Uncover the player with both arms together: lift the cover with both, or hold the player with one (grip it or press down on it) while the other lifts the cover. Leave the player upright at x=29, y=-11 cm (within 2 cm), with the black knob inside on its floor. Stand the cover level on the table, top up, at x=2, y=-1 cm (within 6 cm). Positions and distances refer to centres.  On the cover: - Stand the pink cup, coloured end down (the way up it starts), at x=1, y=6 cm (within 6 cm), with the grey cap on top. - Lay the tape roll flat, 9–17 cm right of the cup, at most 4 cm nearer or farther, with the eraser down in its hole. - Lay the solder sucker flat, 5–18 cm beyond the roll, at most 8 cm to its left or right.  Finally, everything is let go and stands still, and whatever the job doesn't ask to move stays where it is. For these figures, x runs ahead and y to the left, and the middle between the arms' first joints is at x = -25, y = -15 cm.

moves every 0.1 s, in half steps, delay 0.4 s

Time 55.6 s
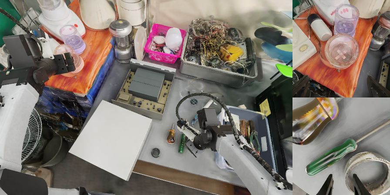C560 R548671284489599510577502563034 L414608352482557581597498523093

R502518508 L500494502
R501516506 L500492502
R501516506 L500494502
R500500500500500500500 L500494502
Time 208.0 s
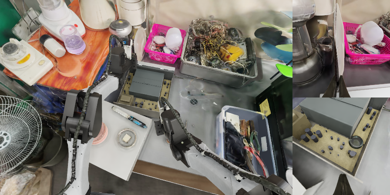C560 R516661316480565573596500527001 L483645401533529590594489468006

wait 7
R504494479498500498540 L500502498500500498540
R508486460498500498540 L500502500500500498540
R526466454493496497532 L500500500500498500530
R543462451487492494511 L498500500500498500507
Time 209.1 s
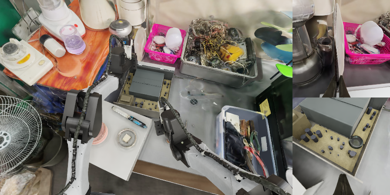C560 R516661316480565573596500527001 L483645401534529590594490468006

R553472451474486491506 L490492482
R554480455467478488500 L482482463
R536494456466476491500 L481472457
R531498449464472491500 L477428456510496498500
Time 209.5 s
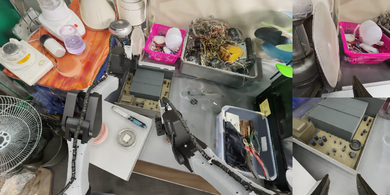C560 R517652314480561577596499526048 L484646400535529589594489467049

R530498445460468492500 L474418452510496498500
R525498450464470495500 L473414458512496498500
R525486450465470497500 L467400456512496500500
R524486444463468497500 L456394452511496502500
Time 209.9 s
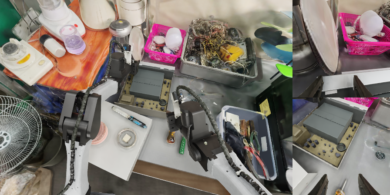C560 R527641314482564575596496527051 L483651394535535587594489467050

R520490447465470499500 L452402454509496502500
R519494449465472499500 L446404452503496505500
R514504446461470500500 L443412448498498509500
R519500449460472502500 L441422436492498512500
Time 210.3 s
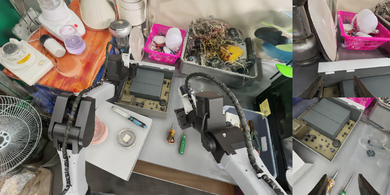C560 R535633312480571568594494534051 L481647386535537586593488466050

R505512454466476505500 L438424433491498514500
R489530455469480508500 L437428429489498514500
R477546456471482510500 L437434427487500515500
R477542464476486511500 L452452444490500512500
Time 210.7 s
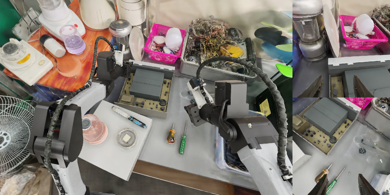C560 R542623311479576562591492541051 L474637379534539585594490467050

R478536472480488510500 L454456442488500513500
R479534476482490510500 L453454440488500513500
R479532478482490512500 L448442435488500513500
R479532478482490512500 L453432448496498511500
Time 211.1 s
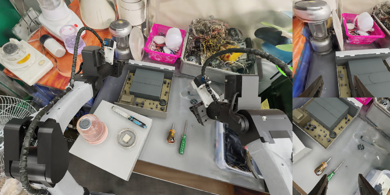C560 R545621308478579557589492545051 L466628370532546583594493467050

R479532478482490512500 L459426455500498510500
R479532478482490512500 L466432462500500510500
R479532478482490512500 L468438463500500508500
R480532480482492512500 L467438468502500508500
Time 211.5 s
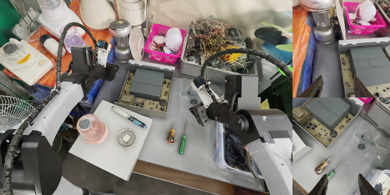C560 R544621308478580556588492546051 L460626361530556577594495467050

R480532480482492512500 L471440469504498507500
R480532480482492512500 L477440474505498505500
R482530479484492511500 L479442478507498505500
R480530480484492511500 L478440482509498504500
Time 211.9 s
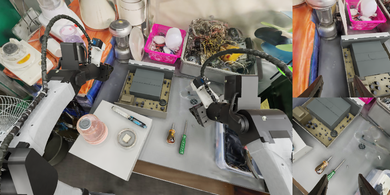C560 R544622308477580555588493547051 L456623356528561574594497466050

R480530480484492511500 L478440482509498504500
R482530479484492511500 L478438482509498504500
R482530479484492511500 L481440485511498504500
R480530480484492511500 L486442491513498504500
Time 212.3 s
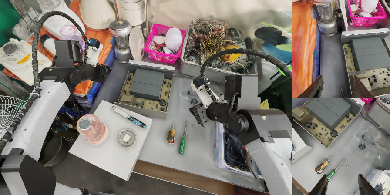C560 R544622308477580555588493547051 L453621353528565571594497466050

R480530480484492511500 L488446492513498504500
R480530480484492511500 L489448496513498504500
R482530479484492511500 L489446496515496501500
R482530479484492511500 L489446498515496501500
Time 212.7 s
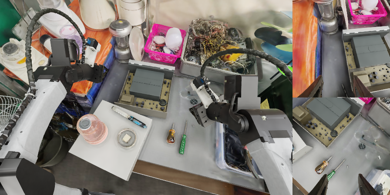C560 R544622308477580555588493547051 L452620351527566570594498466050

R482530481484492509500 L489446498515496501500
R484530483484494509500 L489446498515496501500
R484528483485494509500 L489446498515496501500
R486526482487494509500 L489446498515496501500
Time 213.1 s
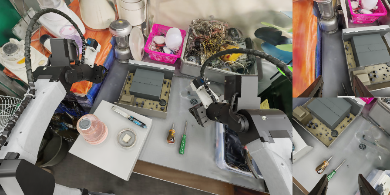C560 R544622308476580555588493547051 L452620351527567569594498466050

R486524482487494509500 L489450498513496502500
R486524482487494509500 L490466500509498502500
R486524482487494509500 L492488502
R486524482487494509500 L494506501
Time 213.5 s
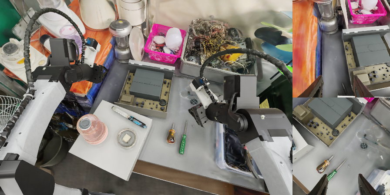C560 R544623307476581554588495548051 L452619350527566570594498466050

R486524482487494509500 L496510501
R489522484489494506500 L496510501
R491522487491496504500 L496508501
R496516493492498502500 L496508503
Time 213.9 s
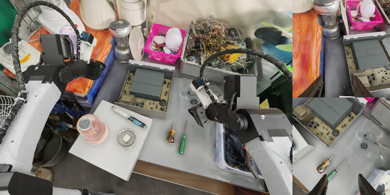C560 R543623307475581553588495548051 L451612350526562574594500466050

R499510496 L496508503
R499508496 L498508502
R500506498 L498508502
L498508502
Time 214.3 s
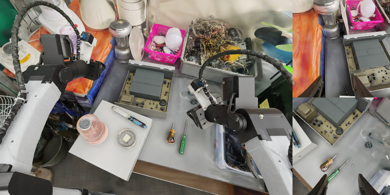C560 R542624306472582550587499550051 L451612350526562574594501466050

L498506502
L498508502
L498506502
R483516507495486495500 L515520524505494493500
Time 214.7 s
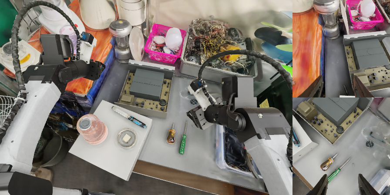C560 R542625305472583549587500550051 L451612350526562574594501466050

R469528516492474491500 L529534545511492486500
R469524516492474491500 L529538545511492486500
R461518520496468489500 L541548555511492482500
R457512521498462488500 L548550568514490479500
R463506520500468490500 L540544559513490481500
R461516518496466489500 L543550561514488479500
R459520518493462487500 L543548565516486478500
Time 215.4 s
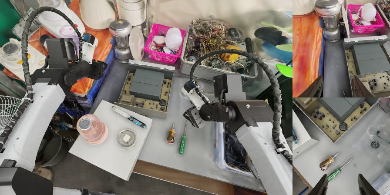C560 R540631307471587541582501557051 L452614354526557578595499469050

R463512518496468489500 L538538556515488481500
R462520516495466487500 L542546559514490479500
R460522514493462485500 L545546562518488478500
R466514515495468487500 L537540552515490481500
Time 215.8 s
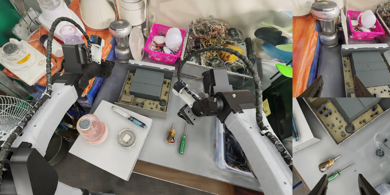C560 R534634311469589533571499570051 L458620362528550582596493472050

R465522517493464485500 L543548555515490481500
R464528513493462483500 L544548559514488479500
R457534519492456479500 L545548564516488478500
R454540517489454478500 L546548566515490481500
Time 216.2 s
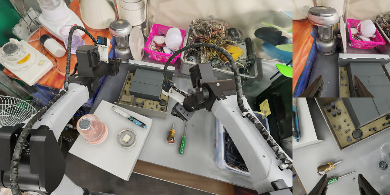C560 R528638314468592524558499581051 L464625370528541587596487475050

R465544511490458480500 L538528566513492485500
R475544507490466482500 L531508565514494487500
R489530498493476485500 L523498544512496489500
R495528495496484489500 L521506537509496492500
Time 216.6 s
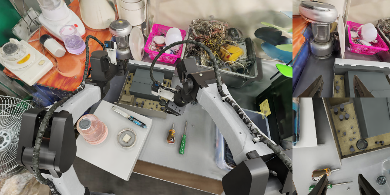C560 R521643319470594515541499591051 L470634378527536589596481478050

R497526495498490492500 L522520530503498495500
R497530495498492492500 L525526534
R497528495498494492500 L521528524
R497530495496496493500 L520530518
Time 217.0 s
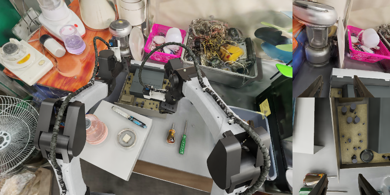C560 R517650322474596506527501596051 L473635386526530592595478480050

R499530494499498494500 L518530517
R499532494497498495500 L520530518
R498532492497498495500 L520534518
R497528496499498494500 L522536518
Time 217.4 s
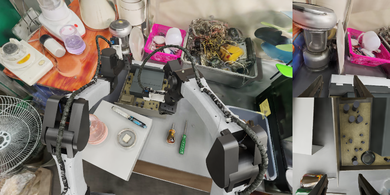C560 R517652322474597506524501597051 L474636390526528592595478480050

R499530494499498494500 L522536516
R499524494499498494500 L519536513495500497500
R499518494499498494500 L518536507495500497500
R499512496499498494500 L517534503493500497500
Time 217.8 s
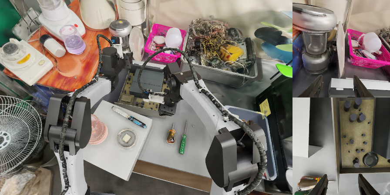C560 R517656321475597505524501597051 L475636393526527593595478479050

R499512494497498495500 L517532503495500497500
R498512492497498495500 L515530503495500497500
R498512492497498495500 L515530503
R498512492497498495500 L517530503
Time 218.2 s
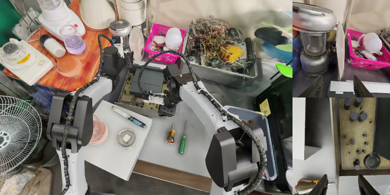C560 R517657322475597506524501597051 L475637394526527593595478479050

R498512492497498495500 L517530503
R498512492497498495500 L517530503
R500512492497498495500 L515530503
R501510494 L515530503
R503506495 L515528501
R504502497 L511520502
L509516502
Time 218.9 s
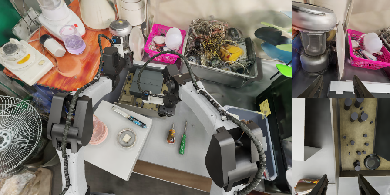C560 R516658321475597506523500597051 L475637394526527593595478480050

L509516502
L509516502
L509516502
L509516502
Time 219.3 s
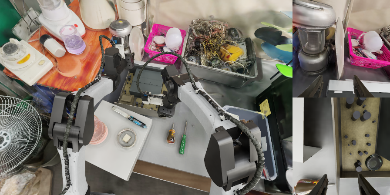C560 R516659321476597505523501597051 L476639394526528592595477480050

L508516500
L504508501
hold
L498496500
L498496500
L498496500
L498496502
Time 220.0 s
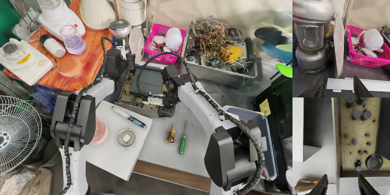C560 R517659321477597505523501597051 L477641394527529592595476480050

R497500496500500500495 L500500508502502500500
R496500493500500500495 L501506516502504498500
R496500491500500500490 L502510522500506498500
R496498489502500500490 L502516522500508498500
R494492491504500501490 L504516520497510496500
R493488495504502501490 L503518518497510496500
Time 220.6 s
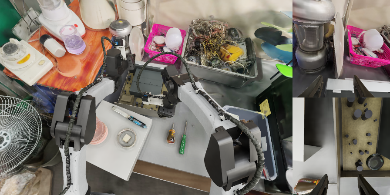C560 R517659320477597504523501597048 L477641395527529592595476480050

R492478502509502502490 L498516513498508498500
R491474506509502504490 L494516511496506499500
R491474504509502504490 L492516512496506499500
R491472504509502504490 L493514514496506499500
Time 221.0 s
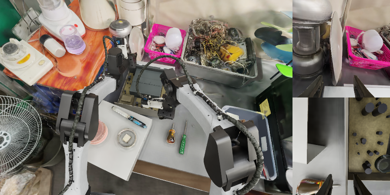C560 R517662317478598500522505597034 L480642399530527592594476477050

R488474500509502504490 L492514510496506499500
R487472494509502504491 L491516504496504499500
R486472493507502505493 L490514500
R486472489503502505495 L490512500
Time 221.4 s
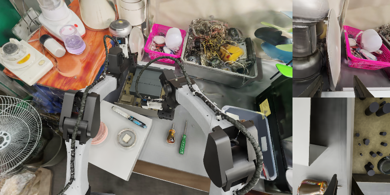C560 R516662317479598500521505598019 L481643401533527591593475474050

R485472485501502506495 L488510500
R484472483499500506500 L488510500
R486472482499502506500 L488510500
R486472482499502506500 L488510500
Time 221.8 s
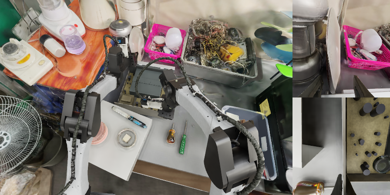C560 R517663319480598504522501598004 L481644402534527590593474473050

R487472484499502506505 L488510500
R488472482499502506500 L490510500
R489472484499502506500 L494510499
R486472482499502506500 L500506498
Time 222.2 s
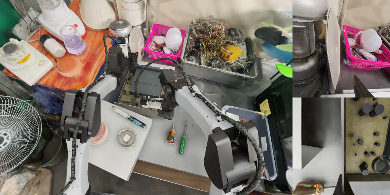C560 R516663319480598504522500598002 L481644402534527590593474473050

R488472482499502506500 L502504498
R486472482499502506500
R487472484499502506500
R487472484499502506500
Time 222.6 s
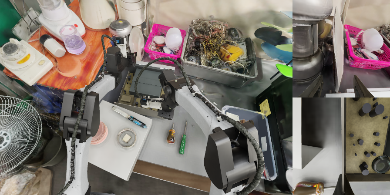C560 R516663319480598504522500598002 L479645402534527590593474473050

R488472482499502506500
R487472484499502506500
R487472484499502506500
R488472482499502506500
R488472482499502506500
R488472482499502506500
R486472482499502506500
R488472482499502506500
R489472484499502506500
R491474485499500506500
R491472485499500506500
R491476485499500506500 L502502502498500500494
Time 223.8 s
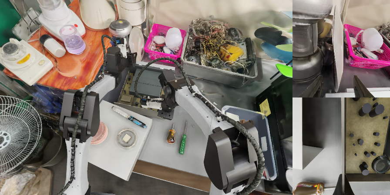C560 R516663319480598504522500598002 L479645402535528590592473473050

R491478485499500506500 L503502504498500500494
R491482485499500506500 L503500504500500500488
R491484485499500506500 L503496504502500500488
R491488485499500506500 L503494504502500500488
R491490487499500506500 L503494505502500500488
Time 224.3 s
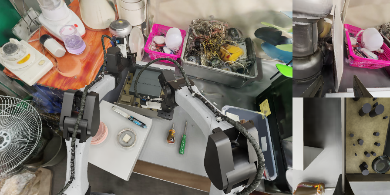C560 R516663319480598505522500597002 L479645402534528589592473473047

R491494487499500506500 L503494505502500500488
R491496487 L503494505502500502488
R491496487 L507494503505500507488
R491496487497500505500 L511494502509502513489
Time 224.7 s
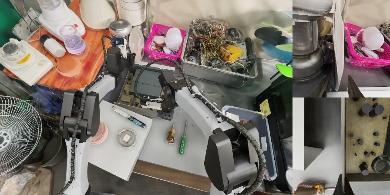C560 R516663318480598505523500597002 L479646401534529589593473473030

R491496487497500505500 L514496499511502516492
R491496487497500505500 L514496499512502520494
R491496487497500505500 L518498497515502524495
R491496487497500505500 L520498496515502526495
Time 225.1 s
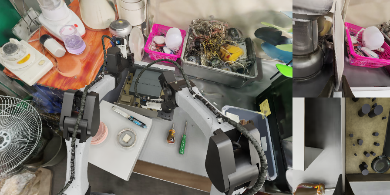C560 R516663318479598506523499597002 L479646401534529589593474473012

R491496487497500505500 L519498494515502526495
R491496487497500505500 L517498495515502526504
R491496487 L517498493515502526500
R494496489 L517498493515502526500
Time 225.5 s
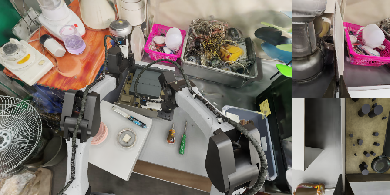C560 R516663318479598506523499597002 L480646401534529590594481470006

R494496491 L513498493510500520500
R494496491 L509496496507500515500
R494496491 L504496497504498509500
R494496491 L502496498504498507500
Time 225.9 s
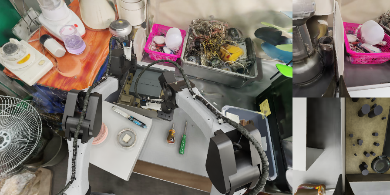C560 R516663318479597506523499597002 L483647401533527590594493467006

R494496491 L502496498503498505500
R494496491 L502496498503498505500
R495496493 L502496498503498505500
R496496493 L502496498503498505500
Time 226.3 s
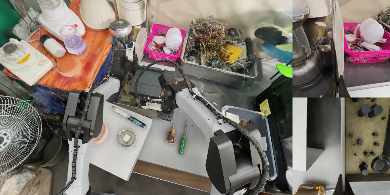C560 R516663318479597506523499597002 L484647400533526591594498466006

R497496495 L502496498503498505500
R499496496 L502496498503498505500
R499496496 L502496498503498505500
R499496496
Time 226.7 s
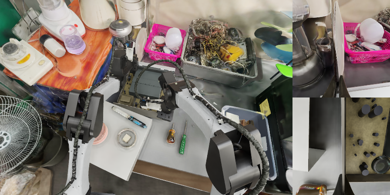C560 R515663317478597506524500597002 L484647400533526591594498466006

R499496496 L498496498
R499496496 L498496498
R499496496 L498496498
R499496496 L498496498
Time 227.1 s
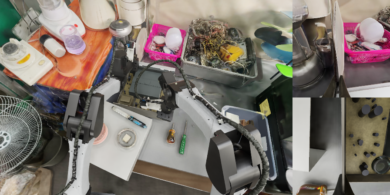C560 R515663317478597506524500597002 L484647400533525591594500466006

R499496496 L496496499
R499496496 L498496498
R499496496 L498496498
R499496496 L496496499
